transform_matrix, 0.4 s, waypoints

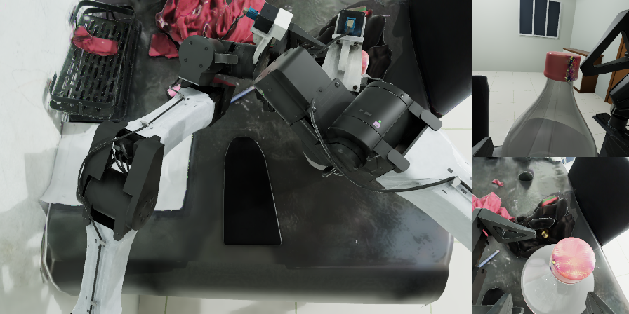R 353 -82 328, 79 -19 -58, -22 -98 2, 61. L 407 -58 275, -28 -95 11, -95 29 9, 94. Camera -13 18 870, 42 7 -91, 3 -100 -7
right matrix: 0.572 -0.219 0.790 0.353 -0.110 -0.975 -0.191 -0.082 0.813 0.023 -0.582 0.328; gripper: 0.061
left matrix: 0.115 -0.953 -0.280 0.407 0.076 0.289 -0.954 -0.058 0.991 0.088 0.105 0.275; gripper: 0.094

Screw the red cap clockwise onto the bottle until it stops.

right matrix: 0.538 -0.266 0.800 0.337 -0.130 -0.964 -0.233 -0.100 0.833 0.021 -0.553 0.352; gripper: 0.062
left matrix: 0.033 -0.959 -0.280 0.403 0.116 0.282 -0.952 -0.054 0.993 -0.001 0.121 0.295
